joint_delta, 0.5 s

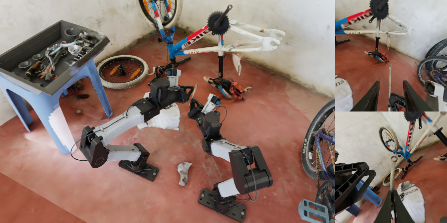R joints 42 71 27 51 -1 40, 291 56 270, 72 68 13, 59 -51 -63, 7. L joints -23 45 46 -9 -2 -26, 296 90 331, 92 -35 -14, -27 -87 42, 45. Camera -431 -162 983, 62 30 -72, 43 -90 -1

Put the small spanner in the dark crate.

R500500500500500500493 L480516472535484487501
